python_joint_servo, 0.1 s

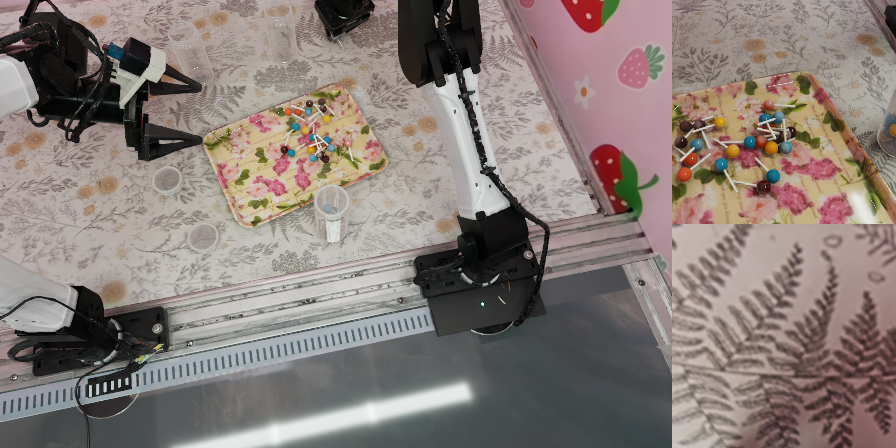R joints 12 149 132 -59 -3 -10, 544 -182 14, 23 10 -97, 38 -93 0, 39. L joints -10 95 61 -42 68 74, 275 97 172, -8 -93 -35, -100 8 1, 94. Camera -146 -33 710, 35 -8 -93, -20 -98 1
right.servo_j([0.212, 2.593, 2.305, -1.034, -0.045, -0.177])
right.gripper.move(0.039)
left.servo_j([-0.182, 1.650, 1.060, -0.734, 1.194, 1.284])
left.gripper.move(0.094)

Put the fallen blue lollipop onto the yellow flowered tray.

right.servo_j([0.221, 2.603, 2.309, -1.044, -0.040, -0.169])
right.gripper.move(0.026)
left.gripper.move(0.095)
